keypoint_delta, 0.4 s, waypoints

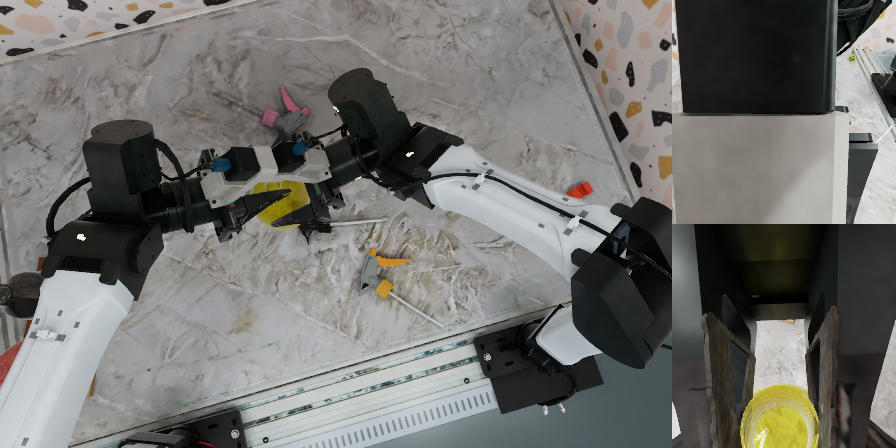R -93 585 147, -89 32 -32, -33 1 94, 79. L -78 542 152, 85 43 32, 35 2 -94, 26. Camera 764, 0 98 18, 100 0 0

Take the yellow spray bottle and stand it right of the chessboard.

R500498500506500486496499510 L501505499495502506499505492
